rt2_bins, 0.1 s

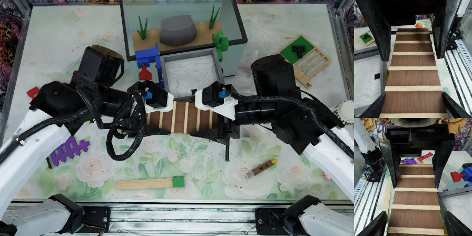R 217 -29 261, 6 90 -44, 100 -4 5, 78. L 222 40 248, -2 -84 -55, -99 7 -8, 72. Camera -1 3 844, 34 2 -94, 1 -100 -2

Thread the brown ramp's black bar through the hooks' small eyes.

0 128 128 128 128 128 128 47 128 128 128 128 128 128 172
